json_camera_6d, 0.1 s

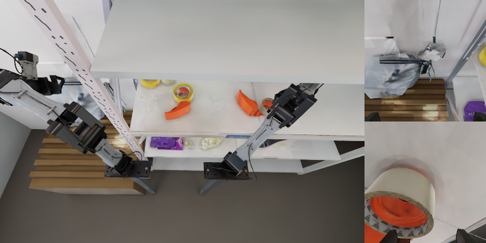R 498 -75 914, -22 43 88, 44 85 -30, 59. L -518 -162 690, 1 -47 88, 100 1 -1, 92. Camera 851, 1 -46 -89
{"right": {"position": [0.498, -0.075, 0.914], "rotation": [0.869, -0.322, 0.376, 0.443, 0.845, -0.299], "gripper": 0.059}, "left": {"position": [-0.518, -0.162, 0.690], "rotation": [0.002, -0.884, -0.467, 1.000, 0.006, -0.009], "gripper": 0.092}}

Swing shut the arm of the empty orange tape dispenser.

{"right": {"position": [0.489, -0.074, 0.911], "rotation": [0.889, -0.283, 0.360, 0.418, 0.825, -0.382], "gripper": 0.058}, "left": {"position": [-0.518, -0.162, 0.690], "rotation": [0.002, -0.884, -0.467, 1.000, 0.006, -0.009], "gripper": 0.092}}
